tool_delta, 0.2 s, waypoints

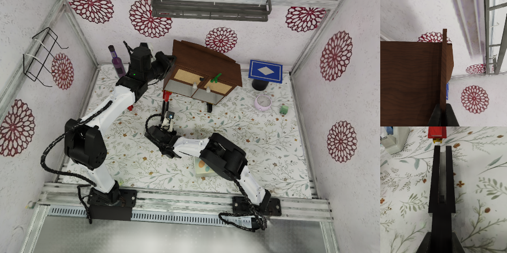R -120 899 467, -17 56 81, 93 36 -6, 20. L -61 623 633, 60 26 76, 40 -91 -1, 6. Camera 935, 1 89 46, 100 -1 0

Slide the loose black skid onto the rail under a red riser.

R503495492502499499486 L500500500500500501494
